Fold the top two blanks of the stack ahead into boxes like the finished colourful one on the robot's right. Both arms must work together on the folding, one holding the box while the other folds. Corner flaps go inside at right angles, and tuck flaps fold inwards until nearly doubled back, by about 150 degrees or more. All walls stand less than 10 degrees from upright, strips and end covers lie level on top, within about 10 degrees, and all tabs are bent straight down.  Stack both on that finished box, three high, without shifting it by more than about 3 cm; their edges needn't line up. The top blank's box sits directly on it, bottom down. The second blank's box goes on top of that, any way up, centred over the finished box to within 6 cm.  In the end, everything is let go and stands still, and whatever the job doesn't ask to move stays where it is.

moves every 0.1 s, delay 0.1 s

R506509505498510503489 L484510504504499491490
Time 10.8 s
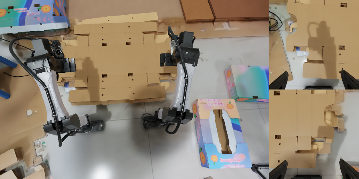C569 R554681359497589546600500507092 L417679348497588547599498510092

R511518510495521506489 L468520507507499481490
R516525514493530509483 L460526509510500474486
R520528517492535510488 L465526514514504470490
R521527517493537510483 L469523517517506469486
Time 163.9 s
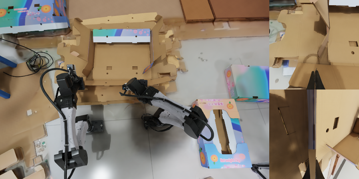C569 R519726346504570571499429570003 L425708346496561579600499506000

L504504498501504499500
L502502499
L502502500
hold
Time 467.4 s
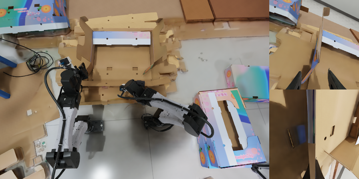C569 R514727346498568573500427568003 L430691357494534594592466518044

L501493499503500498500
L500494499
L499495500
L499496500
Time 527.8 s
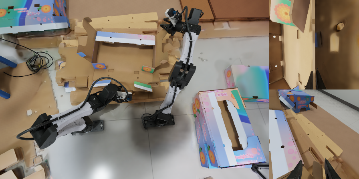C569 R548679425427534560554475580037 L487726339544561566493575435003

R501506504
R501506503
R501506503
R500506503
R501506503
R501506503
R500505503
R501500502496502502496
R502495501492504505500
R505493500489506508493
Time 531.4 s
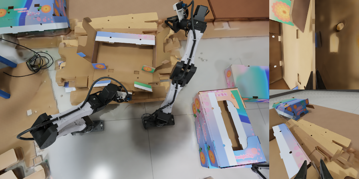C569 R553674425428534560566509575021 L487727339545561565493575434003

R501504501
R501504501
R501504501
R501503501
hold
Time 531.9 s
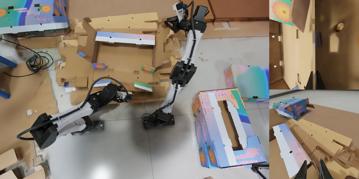C569 R553675425428534560566510575021 L487727339545561565493575434003

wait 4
R501502501505498496500
R501503500510496492500
R500502499514493488500
R500497497517492486500
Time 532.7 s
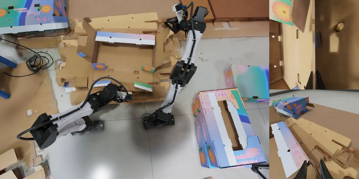C569 R554678426428535560565505576021 L487727339545561565493575434003

R499493497519492485500
R499493497520491484500
R499494496520491484495
R499492496521491484495
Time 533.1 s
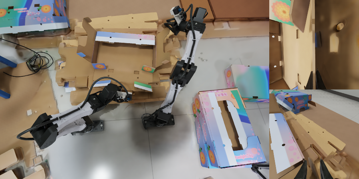C569 R554679426428536559558485580020 L487727339545561565493575434003

R499495497519492485500
R498496498518493487500
R498496498513495490500
R497499499507496494500
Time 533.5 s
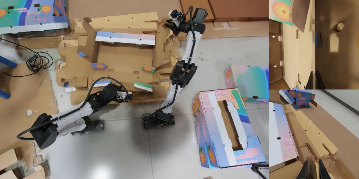C569 R554680426428535560549465580017 L487727339544561565493575434003

R497502501504498497500
R497504503503498498500
R496507503
R496506503
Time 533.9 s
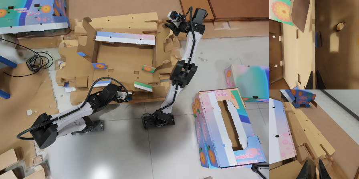C569 R554680426428534560547459579017 L487727339544561566493575435003

R497506502
R498505501
R498505501
R497505501
R497505501
R498505501
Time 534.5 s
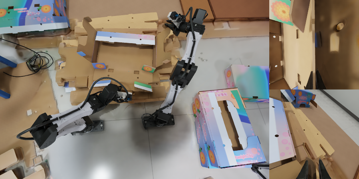C569 R554680426428534561546459578017 L488727339544561566493576435003

R498505501
R498505501
R498505501
R499505501
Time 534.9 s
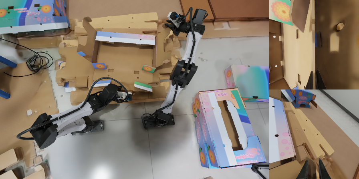C569 R554680426428534561546458578016 L488727339544561566493576435003

R499505501
R499504501
R499504501
R499504501
R499504501
R499504501
R499504501
R499504501
R499504501
R499503501
R499504501
R498504500
R497505498
R497506496
R496507495
R496507496
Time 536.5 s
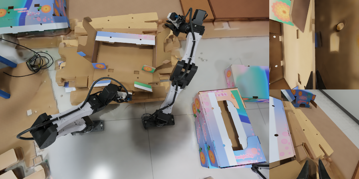C569 R554680426428533561545456577015 L488727339544561566492576435003

R496506497497500501500
R497506499497500501500
R497506499497500501500
R497506499497500501500
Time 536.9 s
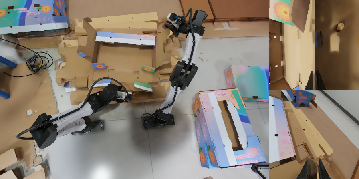C569 R554680425428533561545455577015 L488726339544561566492576435003

R497505499497500501500
R498504501497500501500
R499503503
R499503503
R499503503
R500503503
R500503503
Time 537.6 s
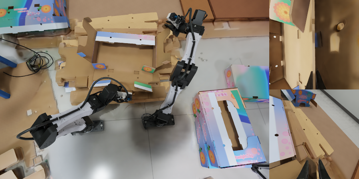C569 R554680425429534561546456577015 L488726339544561566492576435003

R499503503
R499503503
R500503502
R499503502
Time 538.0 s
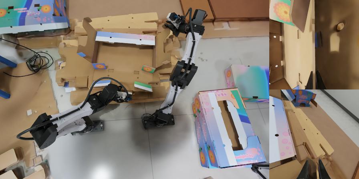C569 R554680425429535561546457578015 L488726339544561566492576435003

R499503502
R499503502
R499503502
R499503502
R499503502
R498504500
R498505499
R497506497
R496507496
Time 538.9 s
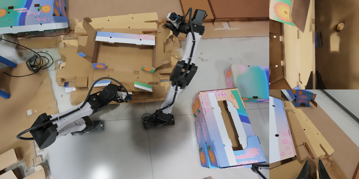C569 R554680425428534561546457578015 L488726339544561566492576435003

R497507496
R497507496497500501500
R497507497497500501500
R497507497497500501500
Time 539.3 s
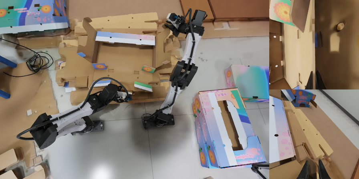C569 R554680425429533562545455577015 L488726339544561566492576435003

R497507497497500501500
R497507497497500501500
R499506499497500501500
R500504502497500501500
R500504502497500501500
R500504502
R500503502
R500503502
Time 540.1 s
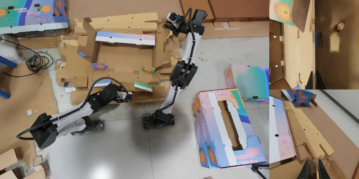C569 R554680425429534561546456578015 L488726339544561566492576435003

R500503502
R500503502
R500503502
R500503502
R500503502
R500503502
R500503502
R500503502
R500503502
R500503502
R505492492499500501508
R510481483499501501508
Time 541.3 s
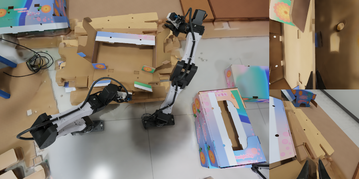C569 R554680425429534561546457578017 L488726339544561566493576435003

R513481477495507507510
R516480477494513512506
R512482473489518517505
R508482474487520520500
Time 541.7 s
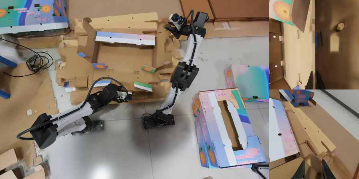C569 R557681422431535564553464577028 L487727339544561566493576435003

R506482475485521522500
R507480477486522522500
R508475478488523521500
R507476477488523521500
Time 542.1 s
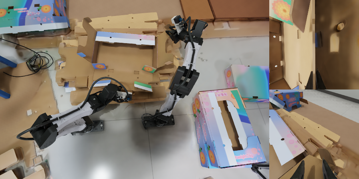C569 R558685417439534571573489568030 L487727339545561566493576435003

R508477478488523521500
R508478479489523521500
R507478479489523521505
R506479480490523521505
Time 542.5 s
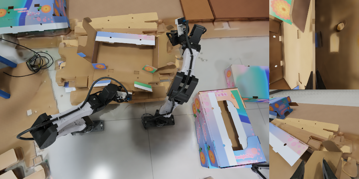C569 R559686412450537578586514549031 L487727339544561566493576435003

R506477481491523520500
R508471481493523518500
R509467481495523517500
R508468481495524517500
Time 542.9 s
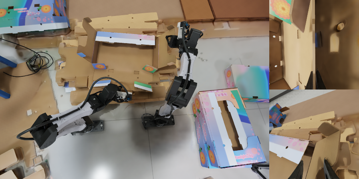C569 R560690408460544581589538523034 L487727339544561566493575435003

R505474490496522516500
R503479499497519514500
R504478500501514509500
R506475498504509505500
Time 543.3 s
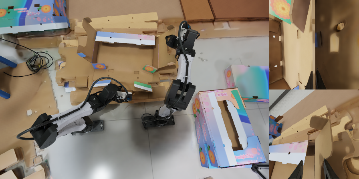C569 R559692407469549582585553500034 L487727339544561566493575435003

R508474497506505502500
R506473496507503501500
R505473496508502500500
R505473496508501500500
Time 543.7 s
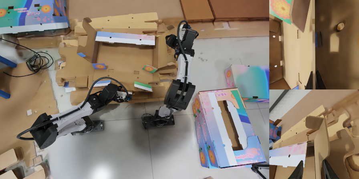C569 R560692408472550582583556494034 L487727339544561566493575435003

R505474495507501499500
R502478495506500499500
R502482497505500499500
R501489499503500500500
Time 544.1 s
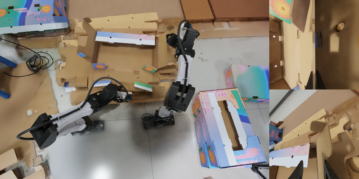C569 R560687407473546585583555496034 L487727339544561566493575435003

R500496500
R500497501
R501497501
R501497501
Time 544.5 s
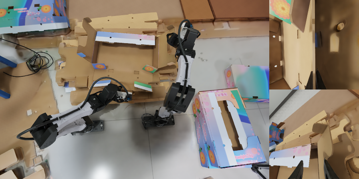C569 R560686406473545585583556497034 L487727339544561566493575435003

R500498501
R500498501
R500498501
R500498501
R500498501
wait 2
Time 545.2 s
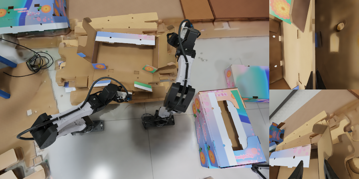C569 R560686407473545585583556497034 L487727339544561566493575435003

hold
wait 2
R505497490500500501507
R510494481500500502507
R519500480502499508500
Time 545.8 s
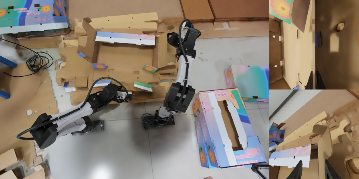C569 R561685406473544586583556497039 L487727339544561566493575435003

R522510483502498512500
R511525499499496513500
R497534512496496512500
R489536521495496509500
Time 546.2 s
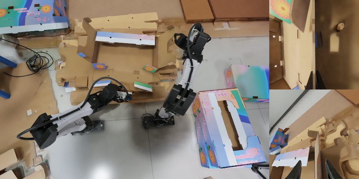C569 R570681403472535589579562501041 L487727339544561566493575435003

R486538521493497507500
R486535518493498506500
R491527512494499504500
R494524511494501503491
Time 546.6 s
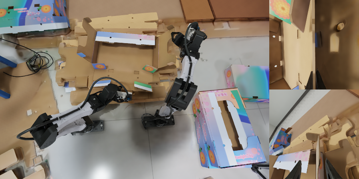C569 R567686410467534588575566503041 L487727339544561566493575435003

R495522511495501502491
R495521513496501501495
R496519512496501501500
R497517512496501500500
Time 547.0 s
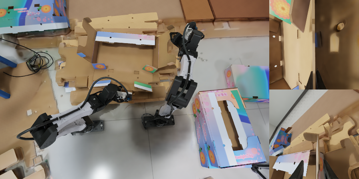C569 R565689412466535587574567502032 L487727339544561566493575435003

R497515512497501500500
R497514512
R497515509497501500500
R498514507497501501500
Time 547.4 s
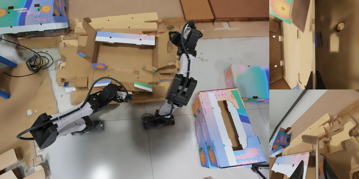C569 R564690415466535587575567502032 L487727339544561566493575435003

R499513506497501501500
R499513505497501501500
R499513504497501500500
R499513504497501500468
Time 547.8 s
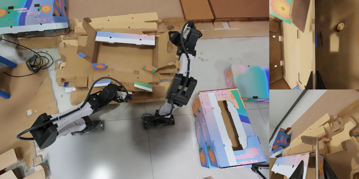C569 R564691415466535587574567501032 L487727339544561566493575435003

R499511503497500500468
R500508502498500500490
R499506501
R499506501
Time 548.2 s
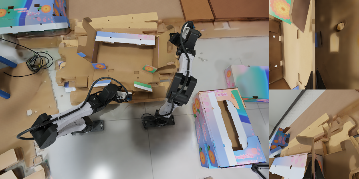C569 R564692416467537587575566501003 L487727339544561566493575435003

R499505501
R499505500
R499505500
R499504500
R499504499
R499504499
R499504499
R499504499
R499503499
R499503499
R499503499
R499503499
R499503499
R499503499
R493500500499500496498
R488497500498501491498
R483493501499501487498
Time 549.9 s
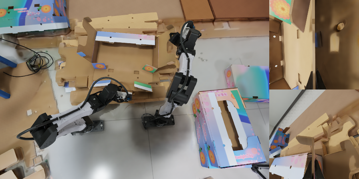C569 R564692417468537587576565500003 L487727339544561566493576435003

R481492500499502484498
R481493499500502483498
R481494499499502482498
R482495499499502482498
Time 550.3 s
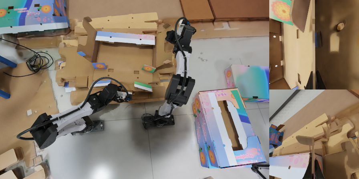C569 R558690417474543587584554499003 L487727339544561566493576435003

R482496500499502482498
R483497500499502482498
R484498499499502482498
R490499499499502484498 L501495501493500500498
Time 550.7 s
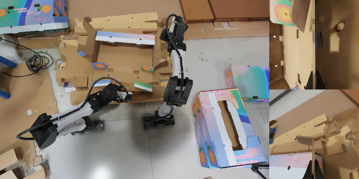C569 R551688417482547586592540497003 L487727339544561566493576435003

R495501498499501487498 L501490503487499500498
R497502498499501489498 L502485505482500500498
R497502498499501489498 L502484506481500499498
R498502498499501489498 L502484506481500499498
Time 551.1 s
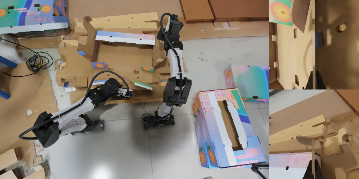C569 R549687418488549586595530496003 L488724340542571556491565424003

R499502498499501489498 L503483506482499499498
R499503498498501489498 L504482507482499498498
R499502498498501488498 L504480508482499498498
R500502499499500488498 L505479509482499497498
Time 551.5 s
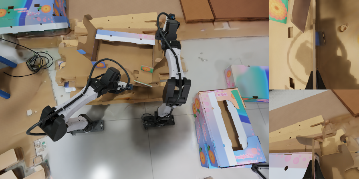C569 R547687417492551586597523495003 L487722343539584539490545411003

R502503499499500488498 L506478510483499497498
R502503499499500488498 L506477511484499496498
R502503499499500487498 L506475512484499495498
R503503500499500488498 L507478509490499495498
